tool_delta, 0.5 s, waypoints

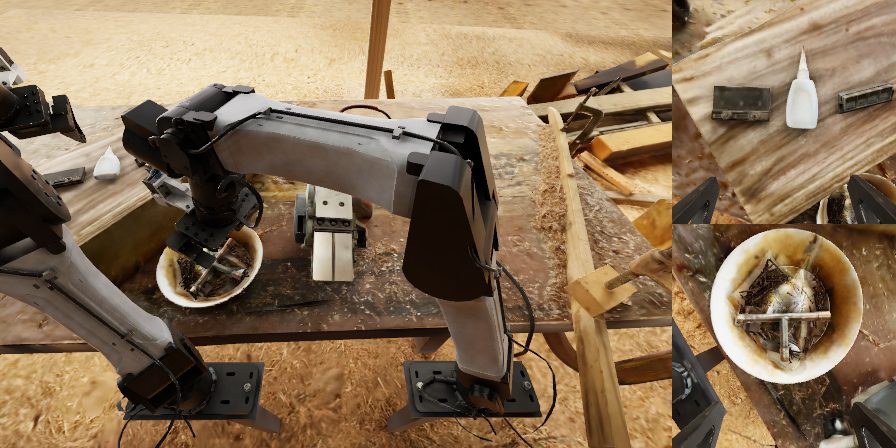R -189 392 281, -27 96 12, 42 0 91, 94. L -487 296 411, -17 91 39, 91 0 41, 94. Camera 561, 1 78 63, 100 -1 0

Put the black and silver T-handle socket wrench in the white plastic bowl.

R503500486500503500501 L500500500500500500501
